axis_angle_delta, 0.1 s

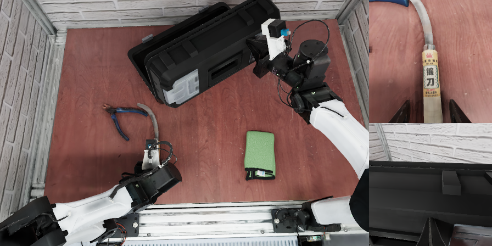R 461 -132 283, 77 61 -19, 62 -79 -2, 0. L 190 158 24, 63 -1 -78, -5 -100 -2, 50. Camera 10 50 915, 33 1 -94, -3 -100 -2

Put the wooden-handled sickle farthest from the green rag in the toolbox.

right position: 0.0 0.0 0.0
left position: 0.5 -0.4 -1.3; rotation: -0.80 -0.49 0.34 1.2; gripper: 5.0
